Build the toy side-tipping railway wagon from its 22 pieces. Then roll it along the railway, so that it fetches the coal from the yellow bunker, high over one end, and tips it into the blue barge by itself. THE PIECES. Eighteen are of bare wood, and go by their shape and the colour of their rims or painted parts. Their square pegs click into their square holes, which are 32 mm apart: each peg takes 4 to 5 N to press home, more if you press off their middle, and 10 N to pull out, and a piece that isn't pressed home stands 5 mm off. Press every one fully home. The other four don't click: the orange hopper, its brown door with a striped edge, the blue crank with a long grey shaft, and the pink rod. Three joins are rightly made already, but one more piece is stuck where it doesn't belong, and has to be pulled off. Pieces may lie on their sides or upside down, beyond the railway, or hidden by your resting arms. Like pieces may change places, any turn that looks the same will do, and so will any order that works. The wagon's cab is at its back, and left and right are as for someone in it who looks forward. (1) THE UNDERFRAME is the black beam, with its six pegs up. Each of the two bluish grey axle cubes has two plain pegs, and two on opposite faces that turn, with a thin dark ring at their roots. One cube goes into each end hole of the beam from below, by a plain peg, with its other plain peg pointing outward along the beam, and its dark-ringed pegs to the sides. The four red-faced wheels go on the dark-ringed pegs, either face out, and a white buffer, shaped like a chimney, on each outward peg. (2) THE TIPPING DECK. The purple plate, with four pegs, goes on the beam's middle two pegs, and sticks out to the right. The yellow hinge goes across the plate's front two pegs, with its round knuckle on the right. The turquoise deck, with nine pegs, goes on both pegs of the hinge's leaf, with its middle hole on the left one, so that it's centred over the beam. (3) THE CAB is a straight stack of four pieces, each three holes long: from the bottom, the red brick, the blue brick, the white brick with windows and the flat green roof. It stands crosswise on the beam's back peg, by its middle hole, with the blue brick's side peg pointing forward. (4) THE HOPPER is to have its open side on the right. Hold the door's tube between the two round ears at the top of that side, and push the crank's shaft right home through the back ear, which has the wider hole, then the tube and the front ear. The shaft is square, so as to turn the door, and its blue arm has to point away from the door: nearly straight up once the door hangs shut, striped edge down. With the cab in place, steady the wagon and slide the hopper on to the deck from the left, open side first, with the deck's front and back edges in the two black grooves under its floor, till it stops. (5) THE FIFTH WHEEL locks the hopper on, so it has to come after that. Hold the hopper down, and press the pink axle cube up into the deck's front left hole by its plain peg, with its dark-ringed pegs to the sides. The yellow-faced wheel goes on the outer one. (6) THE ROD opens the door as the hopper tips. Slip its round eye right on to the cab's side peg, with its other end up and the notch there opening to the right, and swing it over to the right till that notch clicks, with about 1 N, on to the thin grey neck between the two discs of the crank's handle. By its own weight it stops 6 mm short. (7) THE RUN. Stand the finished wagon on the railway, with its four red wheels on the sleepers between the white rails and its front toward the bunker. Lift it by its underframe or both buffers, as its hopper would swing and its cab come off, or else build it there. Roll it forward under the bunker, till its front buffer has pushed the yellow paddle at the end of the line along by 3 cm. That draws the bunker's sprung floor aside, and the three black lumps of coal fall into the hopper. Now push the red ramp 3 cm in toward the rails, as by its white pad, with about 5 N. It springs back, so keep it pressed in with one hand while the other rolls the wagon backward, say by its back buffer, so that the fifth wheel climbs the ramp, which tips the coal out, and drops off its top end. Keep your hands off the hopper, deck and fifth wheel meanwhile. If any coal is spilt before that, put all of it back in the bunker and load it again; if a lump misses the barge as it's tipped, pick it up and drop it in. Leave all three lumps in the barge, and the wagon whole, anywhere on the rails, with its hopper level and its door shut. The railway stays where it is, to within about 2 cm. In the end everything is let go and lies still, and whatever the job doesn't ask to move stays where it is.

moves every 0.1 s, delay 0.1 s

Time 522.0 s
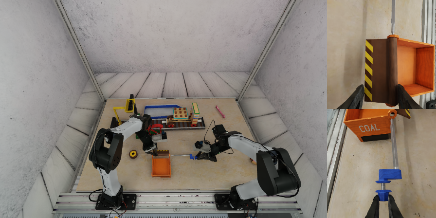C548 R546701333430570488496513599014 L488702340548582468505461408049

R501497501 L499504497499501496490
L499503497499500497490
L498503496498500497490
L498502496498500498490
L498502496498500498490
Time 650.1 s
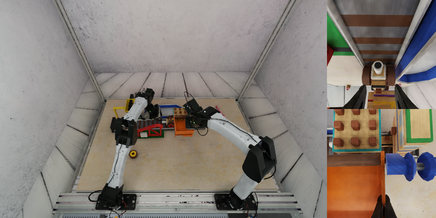C548 R541677373498588547600500505004 L495701404553585502496500600042

R499490503503500502498 L498501494499500504500
R499490503504500502498 L498500495499500504500
R499490503503500502498 L498500495499500504500
R499491503503500502498 L498499495499500504500
R499491503503500502498 L498499496500500503500
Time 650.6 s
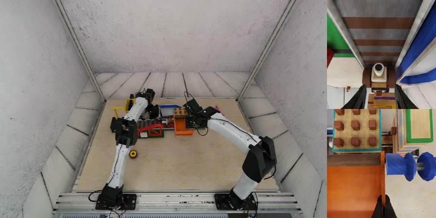C548 R541677373498588547600500505004 L495702404552586502496500600042

R499490503503501502498 L499499496500500503500
R499490503503501502498 L499499496500500503500
R499490503504501502498 L498498496499500503500
R499490503503500502498 L498498496499500503500
R499490503503500502498 L499498496500500503500
R499490503503500502498 L499498497
R499491503503501502498 L499499496500500503500
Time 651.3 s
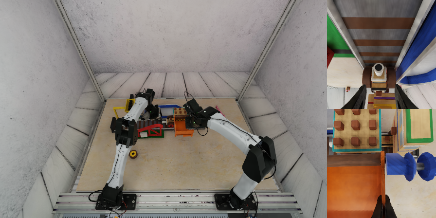C548 R541677373498588547600500505004 L495702404552586502496500600042

R499490503503501502498 L498499496499500503500
R499490503504501502498 L502507495499500503500
R499491503503500502498 L504513495
R499491503503500502498 L506517496
R499491503503500502498 L505511497
R499491503503501502498 L504508500502500502500
R499491503503501502498 L502509499
R498491503503500502498 L502510498
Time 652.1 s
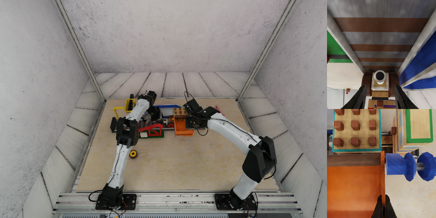C548 R541677373498588547600500505004 L497707403552586501496501600042

R499491503503500502498 L503506499
R499491503503500502498 L504505499502500502500
R498491503503500502498 L503507497
R498491502503500502498 L502507497
R498491502503500502498 L501501499
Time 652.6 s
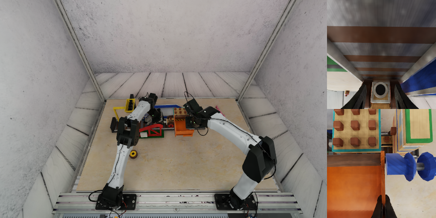C548 R541677373498588547600500505004 L498712403552586501496502600042

R498491503503500502498 L500498499502500503500
R498491502503500502498 L499498498
R498491502503500502498 L499498497
R498491502503500502498 L499498497
R498491502503500502498 L499498497
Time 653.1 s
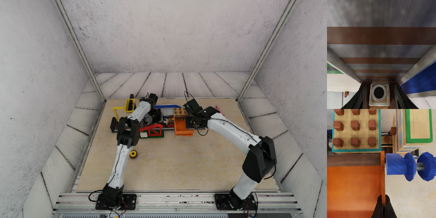C548 R541677373498588547600500505004 L499712403552586502496500600042

R498491502503500502498 L499497496
R498491502503500502498 L499497496
R499491502503500502498 L499497497
R499492501503500502498 L499497496
R499493501 L499497496
R500496501 L499497496
R500499500 L499497496
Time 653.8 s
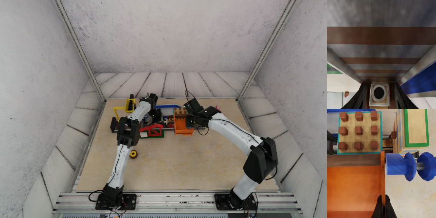C548 R541675374496587550600502505004 L499712403552586502496500600042

L499497496
L498497497
L498497496
L499497496
L499497496
L499497497
L498497497
L498497496
L498497496
L498497497
L499497497
L499496497
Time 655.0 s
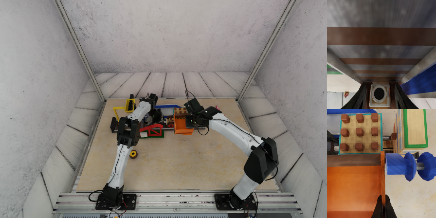C548 R541674374496586550600502505004 L499712403552586502496500600042

L499496497
L499496497
L498496497
L498496497
L499495497
L499495497
L499495497
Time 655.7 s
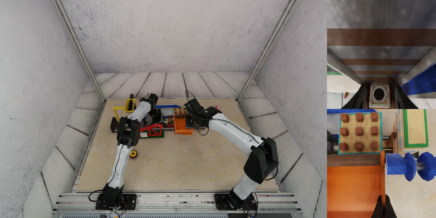C548 R541675374496586550600502505004 L499713403551586502496500600042

L499495497
L499495497
L499495497
L499495497
L499495497
L499495497
L499495497
L499495497
L499494498
L499494498
L499494498
L499493499
L499493499
L499493499
L499493499
L499493499
L500493499
L499493499
L499493499
L499493499
L499493499
L499493499
L500493499
L500493499
L500494498
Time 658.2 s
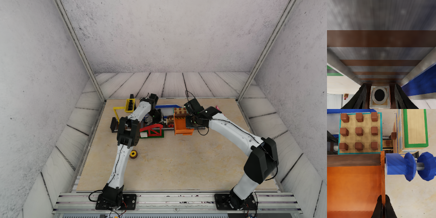C548 R541675374496586550600502505004 L498713403550587502496500600042

L500496498
L500497498
L500496499
L500495499
L500495499
L500495499
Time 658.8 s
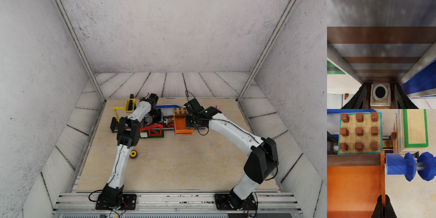C548 R541675374496586550600502505004 L498712403550587502496500600042

L500495500
L500495500
L500495500
L500495500
L500495500
L500495500
L501495500
L500496500
L500498500
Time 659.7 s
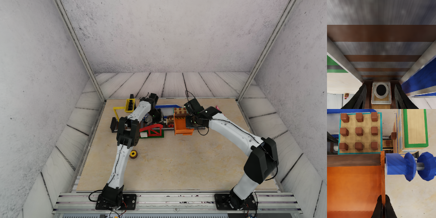C548 R541675374496586550600502505004 L498711403550587502496500600042

hold
hold
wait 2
L501500500500500499495
L501501501500500499495
L501501501500500499490
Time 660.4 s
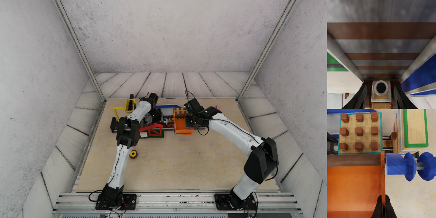C548 R541675374496586550600502505004 L498711403550587502496499600040

L501501501500500499490
L501501501500500499490
L501501501500500499490
L501501500500500500490
L500501500500500500490
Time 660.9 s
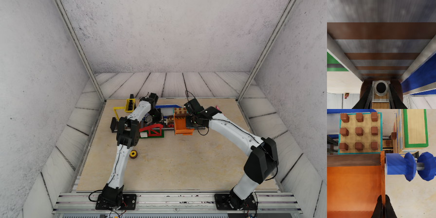C548 R541675374496586550600502505004 L498711403550587503496499600022

L500501500500500500490
L500501500499500500491
L500501500499500500495
R500499504 L500501500500500500495
R501499507 L499502499500500501495
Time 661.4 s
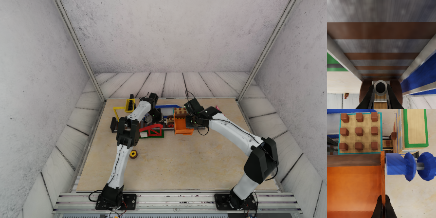C548 R541675374496586550600502505004 L498711403550587503496499600017

R501498509 L498502499500500501505
R500497512500501499498 L498502499
R498497513 L498502499
R497498514 L498502499
R500502511 L498502499
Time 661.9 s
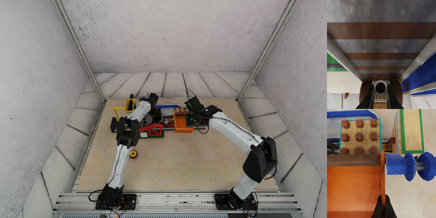C548 R541673376496586551600502505004 L498711403550587503496499600017

R501503507 L498502499
R500503505 L498502499
R499502504 L498502499
R499502504 L498502499
R498502504 L498502499
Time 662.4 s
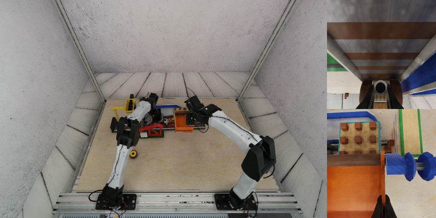C548 R542673378496586551600502504004 L498711403550587503496499600017

R498502505 L498502499
R498502505 L498502499
R498502505 L498502499
R498502505 L498502499
R498502504 L498502499
R499502503 L498502499
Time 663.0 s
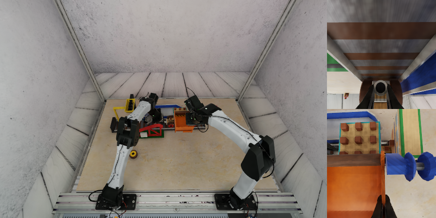C548 R541673378497586551600501504004 L498711403550587503496499600017

R500502501 L498502499
L498502499
L498502499
L499501499
hold
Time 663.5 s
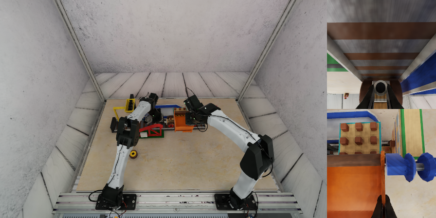C548 R541673378497586551600501504004 L498711403550587503496499600017

hold
hold
L499501499
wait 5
R500500503 L500500500
R500500506 L500499501501500500500
R500500509
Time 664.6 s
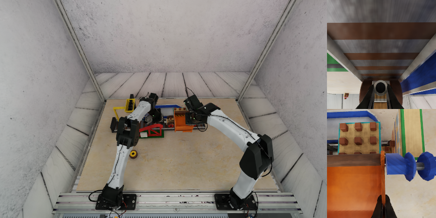C548 R541674379497586550600501504004 L498711403550587503496499600017

R499500509
R499501507
R499502506
R499504503
R499505502
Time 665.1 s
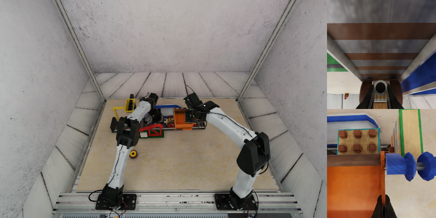C548 R541674383497586550600501504004 L498711403549587503496498600017

R499507501
R499508501
R499511500
R500514499499500499498
R501516497
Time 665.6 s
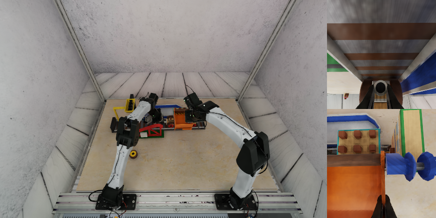C548 R541674383497586550600501504004 L498711403549587503496498600017

R501513498
R501511498
R501508498
R501508498
R501508498
R501508498
R501508498
R501508498
